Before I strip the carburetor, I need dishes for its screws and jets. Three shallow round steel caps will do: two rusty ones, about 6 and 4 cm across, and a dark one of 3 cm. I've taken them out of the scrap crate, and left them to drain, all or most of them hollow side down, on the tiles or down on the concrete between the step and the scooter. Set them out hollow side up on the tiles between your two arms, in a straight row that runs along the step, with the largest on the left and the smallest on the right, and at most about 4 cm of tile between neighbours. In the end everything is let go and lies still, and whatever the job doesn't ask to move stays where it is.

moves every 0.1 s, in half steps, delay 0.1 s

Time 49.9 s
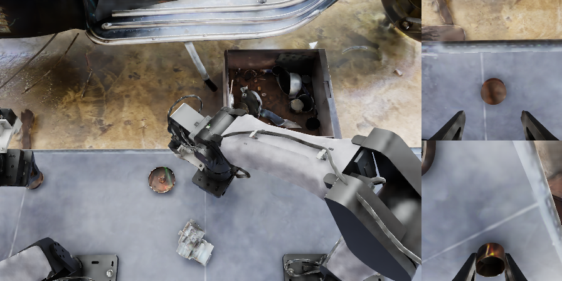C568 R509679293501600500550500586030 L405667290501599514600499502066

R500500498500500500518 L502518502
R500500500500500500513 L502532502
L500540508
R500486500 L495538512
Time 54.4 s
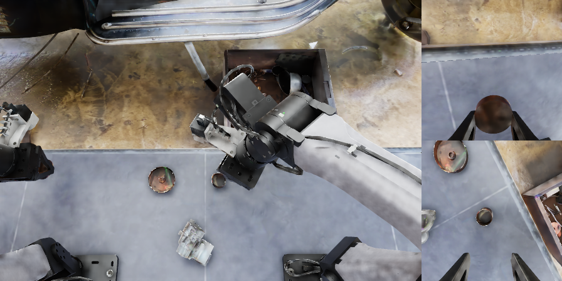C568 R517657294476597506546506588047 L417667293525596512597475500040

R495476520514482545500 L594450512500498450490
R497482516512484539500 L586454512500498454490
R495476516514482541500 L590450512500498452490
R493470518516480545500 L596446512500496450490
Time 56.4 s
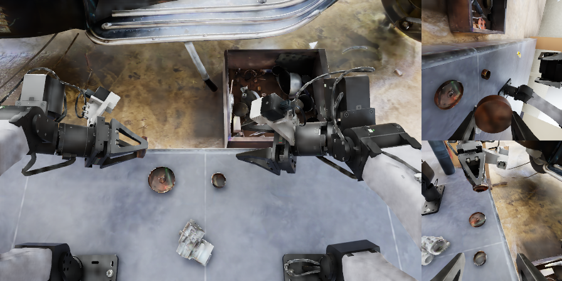C568 R518642303409540512517510598060 L473651300588546509546411506040

R461472516516486545505 L573424527512500449490
R459466514518486545505 L571418531514502449490
R463470510516486541500 L567420523516504453490
R470468509516486535500 L559414523520506455490
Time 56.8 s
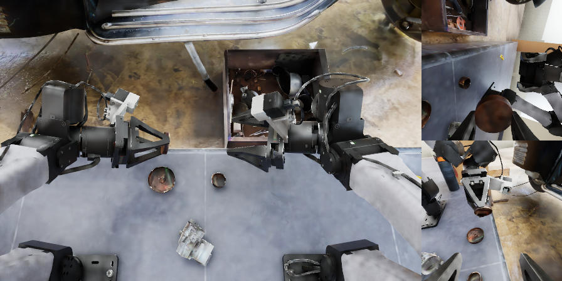C568 R512642305403521511513510599066 L486648302595528512527404510040

R476462507519488529500 L549420522522506461490
R482470501517488523500 L537432514520506467490
R486478495513490519500 L530436509521506473490
R488484493511490515500 L524442507521504477490
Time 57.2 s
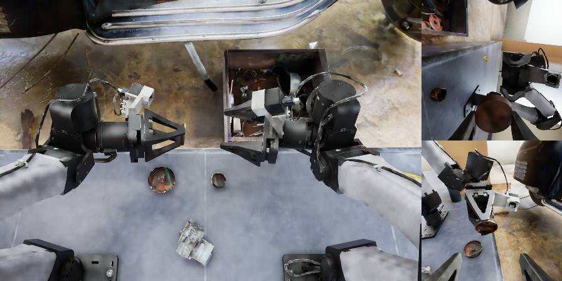C568 R510638308401510509510506599066 L492644305598515512513401510040

R488490491509490512500 L522448505521504479490
R488492491510492510500 L518458503519502483490
R490496492508492510500 L516462505519502485490
R490498490508492508500 L514462505519500485490
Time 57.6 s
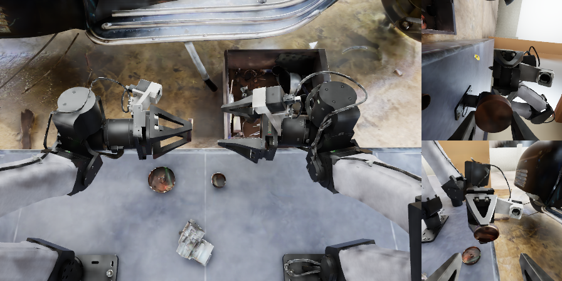C568 R509637308400505508508504600066 L496641305599508510507401509040

R492500490506494508500 L510466504519500487490
R495500488506494506500 L508468504519498489490
R494502490506494506500 L506470504518498491490
R496502490504494504500 L504474504516498493490
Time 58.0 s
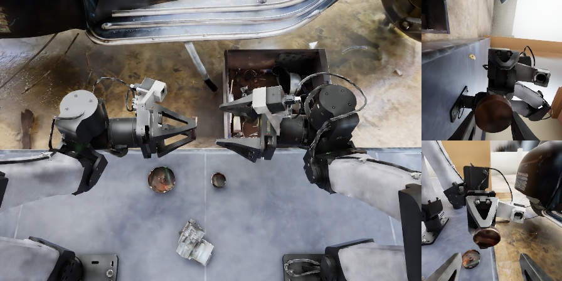C568 R508636308400502507508503600066 L497639306599504509503400508040

R496506490504494502500 L502478504516498493490
R496504490 L500478504516498495490
R498502494 L500480504516498495490
L498480504516498495490
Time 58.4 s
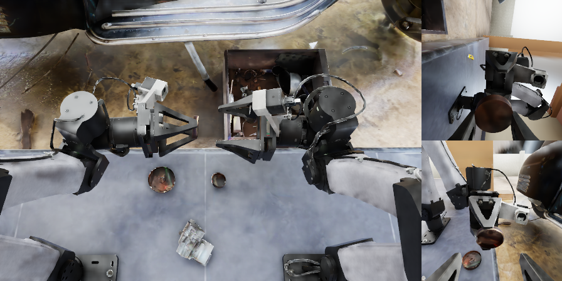C568 R508636307400501505505502600066 L498639306600503510502400508040

L500482502514498495490
L500486502510498496490
L498494502
hold
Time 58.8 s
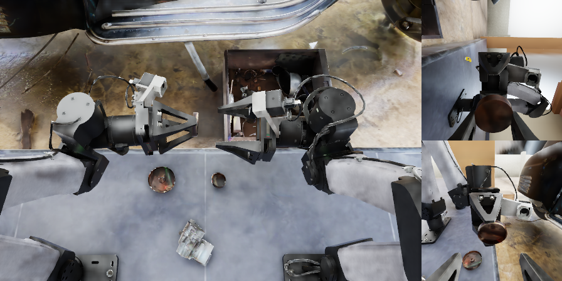C568 R508636307400501505505501600066 L498636306599500510500400501040

hold
hold
hold
R486500503
R472500505
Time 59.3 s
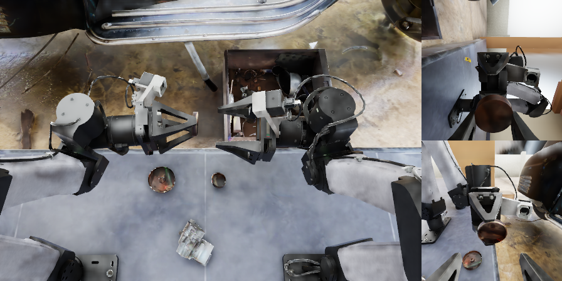C568 R507636307400501504504501600066 L498636306599500510500400501040

R462498506
R463492514
R471486523504508502500
R475482527506510502500
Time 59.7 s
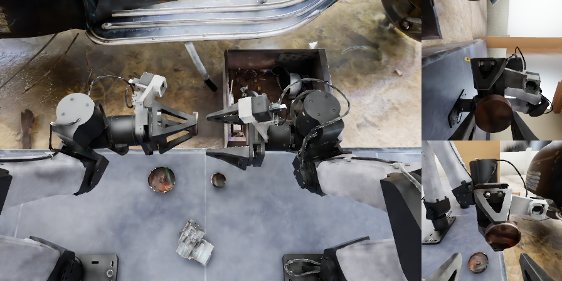C568 R502639304400502500500504600066 L498636306599500510500400501040

R477478529506510502500
R481476527508508504500
R483478527508508504500
R481480525506508502500
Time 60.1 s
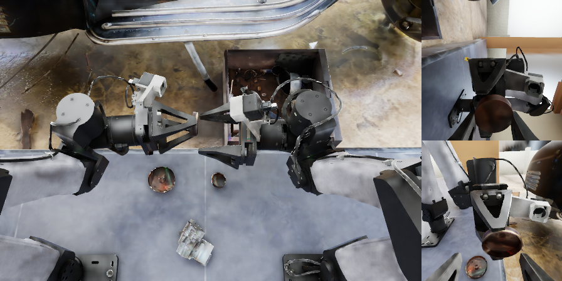C568 R499639305400502501501505600066 L498636306599500510500400501040

R479476523508508502500
R485474521508506504500
R491480522506508502500
R495482522506508502500
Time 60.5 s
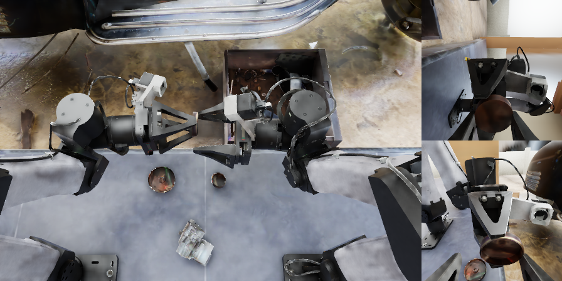C568 R497639305400502501502504600066 L498636306599500510500400501040

R495480522506506502500
R495480520506506502500
R495480520506506502500
R495484516504506502500
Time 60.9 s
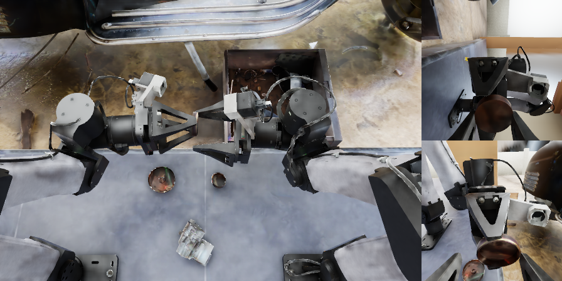C568 R497638306400502503503503600066 L498636306599500510500400501040

R498490510
R498494504
R500496502
hold
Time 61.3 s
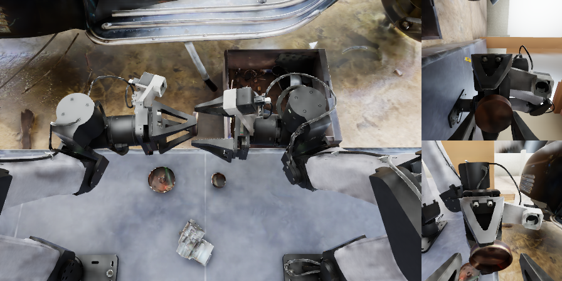C568 R497637308400501505505502600066 L498636306599500510500400501040

hold
hold
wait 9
R500498498502498500465
R500498498502498500465
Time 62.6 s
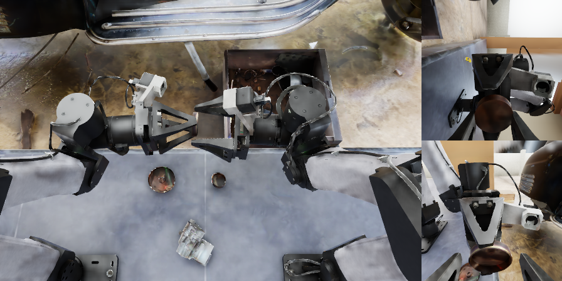C568 R497637308400501505505503600058 L498636306599500510500400501040

R500498498502498500481
R500498500502500500489
R500498500502500500489
R500498500502500500489
L500500500500500500523
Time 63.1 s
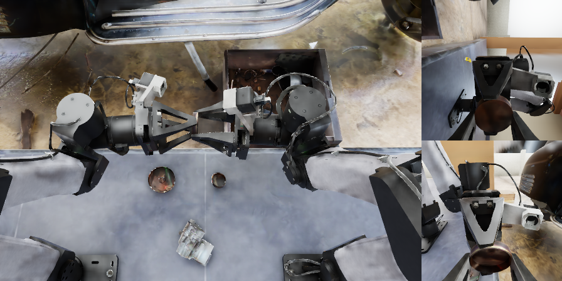C568 R497637308400501505505503600043 L498636306599500511500400501040

L500500500500500500523
L500500500500500500516
hold
hold
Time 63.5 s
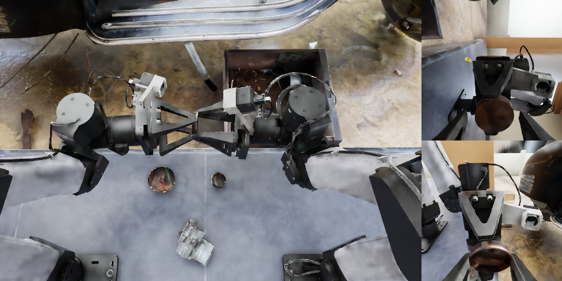C568 R497637308400501505505502600043 L498636306599500511500400501061

hold
R510500498498502496490 L492500498500500502500
R520502499496502490490 L484500497500500504500
R530512495491506478490 L478500495502500506500
R538526496486508465490 L474494491504502506500
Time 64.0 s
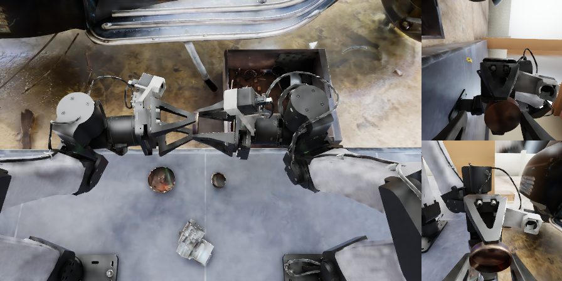C568 R497635307400503505505500600043 L497637307599501512501400503062

R528544491480510457490 L462496488504504510500
R515568487472512449490 L455498482503506516500
R505592480465516442490 L447496478503506518500
R501598476465516438490 L447494476505510520500
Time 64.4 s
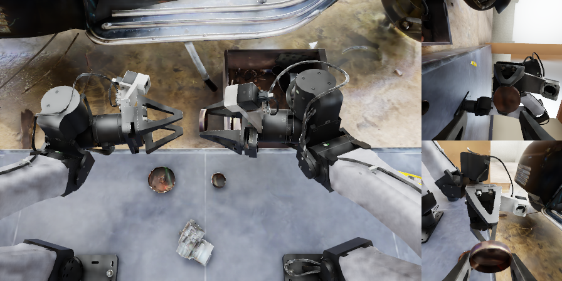C568 R501634307402519511511499599043 L490637308598507517507400502062

R499590472469516439490 L451490478503510522500
R503582476473516441490 L451490478503512524500
R507578476475518441490 L451492470499512524500
R509574478475518441490 L452492464499512524500
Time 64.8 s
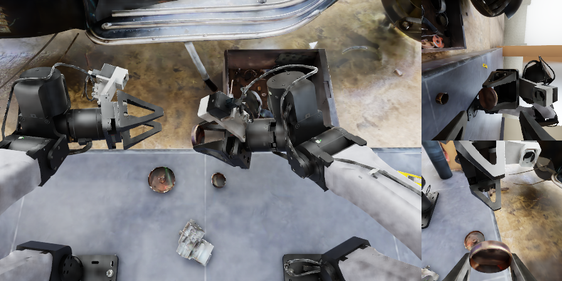C568 R498644304412545513517506598043 L481636309596520520520402499062

R509570478475518441490 L452490458497512522500
R509572480475520441490 L454490458497510522500
R511578480473522439490 L452492462497508524500
R513582479471524439490 L452492464497506524500
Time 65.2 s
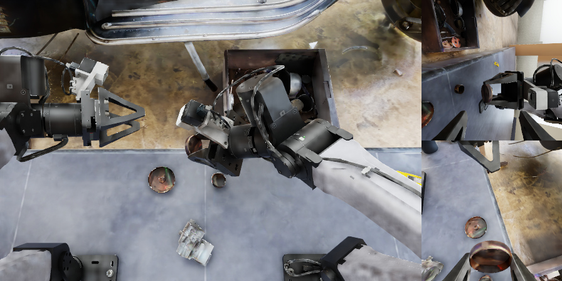C568 R496650300429569514525506597043 L471635307592534519535407497062

R515578479473524439490 L453486468497506524500
R517574479475524439490 L453484472499504524500
R519572477475524439490 L453482474497504524500
R521570477475524437490 L453482476497504524500
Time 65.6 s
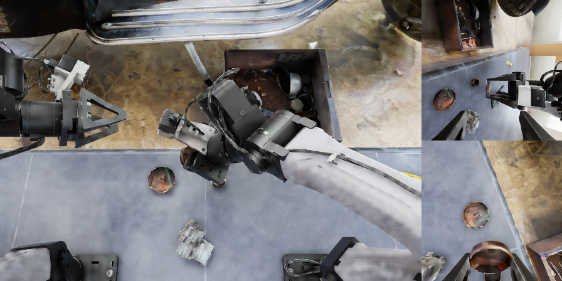C568 R494656298447584512532507595043 L463634306587546521547412496062

R523570475477524437490 L455480476497504522500
R525570473477524437490 L457482476497502520500
R529574471479524437490 L457480476497502520500
R533576473479522441490 L459480480497502520500
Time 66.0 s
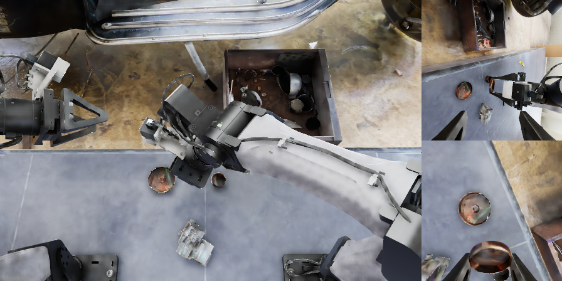C568 R491664295473596507541505591043 L453633305578558523561421496062

R537564478484518453490 L475480483497504512500
R541558482486516461490 L489482483496504506500
R539552484487514467490 L497484484
R531548487489510471490 L499482488
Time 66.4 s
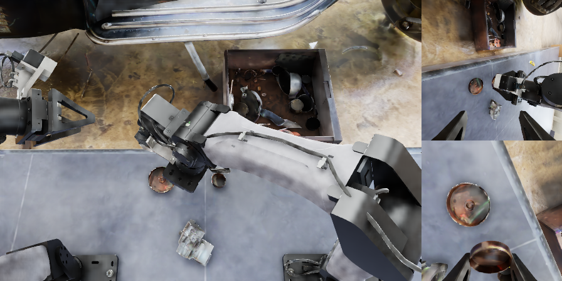C568 R492670294486599504546502589043 L449633304573565522567426495062

R529548485491508474490 L498480490498502498500
R529544483491508476490 L500478490
R527542485491506478490 L500478492
R527540485491506478490 L502478492498500496500
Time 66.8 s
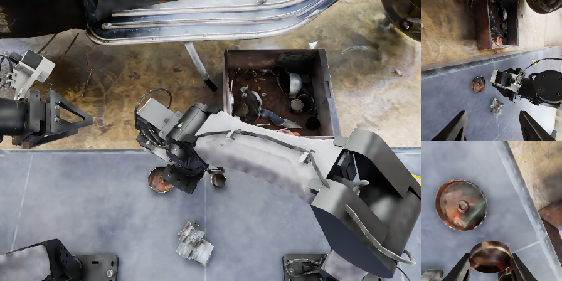C568 R493673294491600504548501588043 L448633304572566522568427495062

R527538487491506478490 L500478492498500498500
R527538487491506480490 L498478492
R527538485491506480490 L498476492498500498500
R527536485491506480490 L500476492
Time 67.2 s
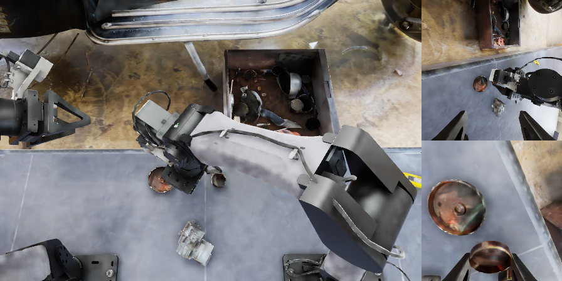C568 R493675294493600503548501588043 L447633304571567522569428495062

R527532485493506480490 L504478492
R525528485493504482490 L506478492
R527526485493504482490 L506480492
R527526485493504484490 L506480492
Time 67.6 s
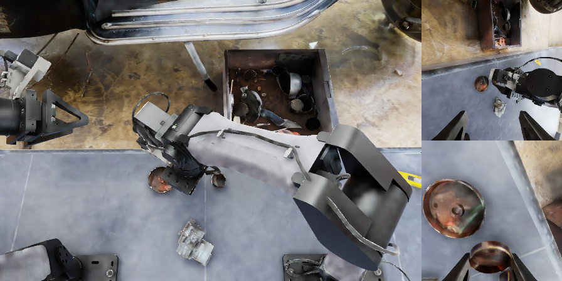C568 R493676294494600503549501587043 L446632304570568522570429495062

R527526485493504484490 L506482492
R525522485493504484490 L506488494
R521516487495502488490 L506492496
R514508493496502492490 L506494500
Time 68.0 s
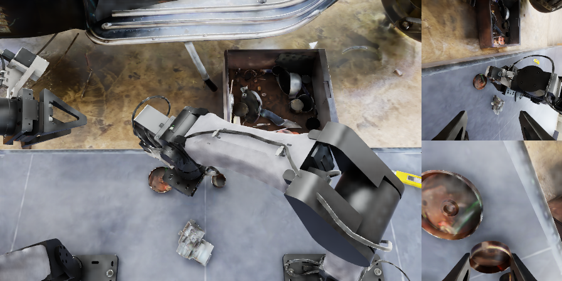C568 R495679293499600501550500587043 L446631303571568521570428496062

R508502496 L506494502
R504500498 L504494502
L502496502
hold
